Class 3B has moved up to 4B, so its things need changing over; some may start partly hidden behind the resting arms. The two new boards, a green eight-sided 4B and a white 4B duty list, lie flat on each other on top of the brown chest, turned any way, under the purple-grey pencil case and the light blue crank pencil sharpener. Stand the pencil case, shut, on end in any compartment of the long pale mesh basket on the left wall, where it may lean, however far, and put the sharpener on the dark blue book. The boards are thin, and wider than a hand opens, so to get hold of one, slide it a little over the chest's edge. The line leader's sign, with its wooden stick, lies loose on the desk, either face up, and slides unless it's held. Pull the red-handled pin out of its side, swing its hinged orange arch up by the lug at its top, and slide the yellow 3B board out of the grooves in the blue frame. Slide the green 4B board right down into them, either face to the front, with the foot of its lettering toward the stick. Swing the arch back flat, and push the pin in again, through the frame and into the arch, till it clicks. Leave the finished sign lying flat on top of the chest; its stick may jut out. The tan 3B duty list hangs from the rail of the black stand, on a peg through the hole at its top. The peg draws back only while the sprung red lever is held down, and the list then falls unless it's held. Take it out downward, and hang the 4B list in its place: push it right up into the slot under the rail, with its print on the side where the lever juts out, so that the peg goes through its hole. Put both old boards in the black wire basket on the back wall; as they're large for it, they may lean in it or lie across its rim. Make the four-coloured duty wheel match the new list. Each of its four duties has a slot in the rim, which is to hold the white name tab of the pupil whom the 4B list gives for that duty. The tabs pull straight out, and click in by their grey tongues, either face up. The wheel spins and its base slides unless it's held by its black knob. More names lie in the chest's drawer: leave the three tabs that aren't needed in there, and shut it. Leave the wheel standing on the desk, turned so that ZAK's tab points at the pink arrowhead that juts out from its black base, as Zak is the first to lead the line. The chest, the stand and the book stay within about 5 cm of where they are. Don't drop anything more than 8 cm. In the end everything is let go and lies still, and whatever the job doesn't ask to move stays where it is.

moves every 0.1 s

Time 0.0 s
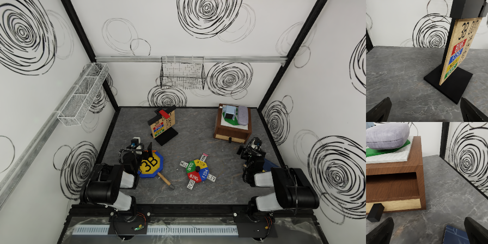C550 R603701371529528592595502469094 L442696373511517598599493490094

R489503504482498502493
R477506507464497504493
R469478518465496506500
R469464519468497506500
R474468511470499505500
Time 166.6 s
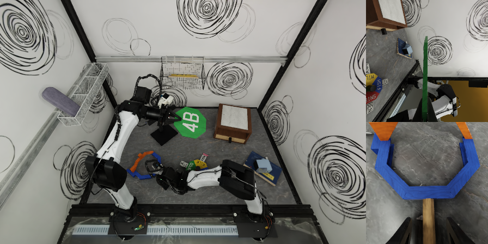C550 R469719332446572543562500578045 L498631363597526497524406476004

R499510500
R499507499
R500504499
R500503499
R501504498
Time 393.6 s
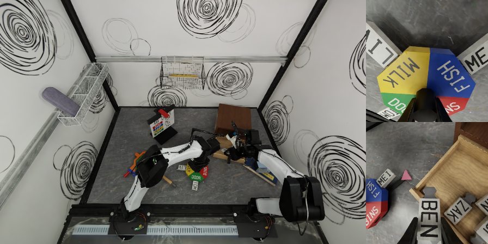C550 R565701361455579541586525545027 L522709338500600501578500563027

R521494551503555492500
R522495550507555492500
R515494547512550492500
R508492545516545493500
R505495540517536494500
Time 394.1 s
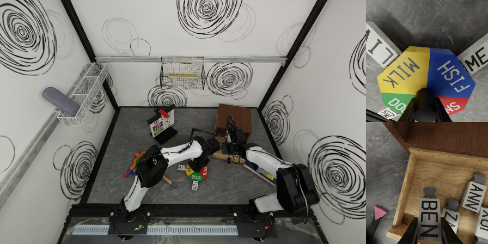C550 R565707371490584554599513497027 L522709338500600501578500563027

R507498536517530496500
R511500532515522498500
R510502527513515499500
R509506520511510499500
R508512515508507498500
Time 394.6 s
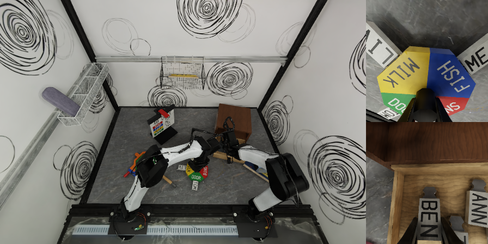C550 R566713377503580560597511480027 L522709338500600501578500563027

R508507512507506498500
R506498512507505498500
R506494510507504499500
R506494508506504498500
R506494508506504498500 L501501499
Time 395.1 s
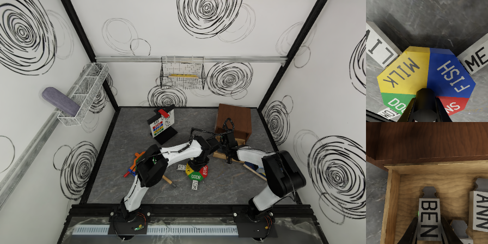C550 R566715378504579561597512479027 L521709339500600501577500564027

R506494508505504498500 L502501498
R506494508505504498500 L502501498
R507494508505504498500 L502502498
R506493508505504498500 L502501498
R506493508505504498500 L502501498
R506493507505504498500 L502501498
R506493508505504498500 L502501498
R507493508505504498500 L502501498
R506493508505504498500 L502501498
R506493508505504498500 L502501498
R506493507505504498500 L502501498
R507493508505504498500 L502501498
R506493507505504498500 L502501498
R506493508505504498500 L501501498
R506493507505503498500 L502501498
R506493508505504498500 L502501498
R506493508505504498500 L502501498
R506493507505503498500 L502501498
R506493508505504498500 L501501498
R506493508505504498500 L502501498
R506493507505503498514 L502501498499500500540
R506493508505504498512 L502501498499500500540
R506493508505503498508 L502500498499500499540
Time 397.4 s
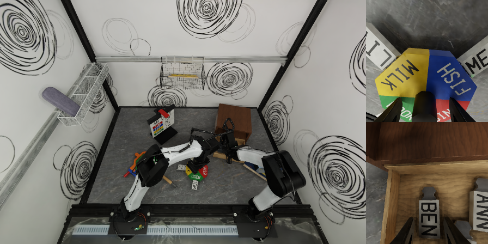C550 R566715378504579561597512479039 L521711339499600501577500564069

R506493507505503498500 L502498497499500499521
R506493507505503498500 L502496497499500499513
R505493507505503498500 L502495497
R505493507505503498500 L502495497
R506493507505503498500 L502495496
R506493507505503498500 L502495496
R506483500504503497500 L502495496
R505472493502503497500 L502495496
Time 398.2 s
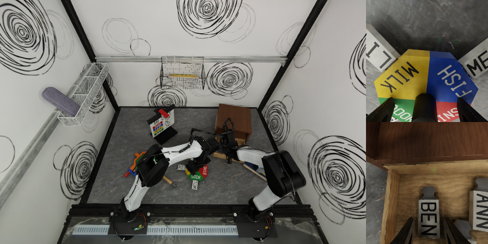C550 R566715377504580560597511479039 L521711339499600501577500564085

R504459490503500498500 L503488498499501498500
R500447491506496499500 L503481500499501497500
R491454488505479501500 L503475501500503496500
R482468481501461503500 L504470503500506495500
R482481475500453502500 L503475501500523496500
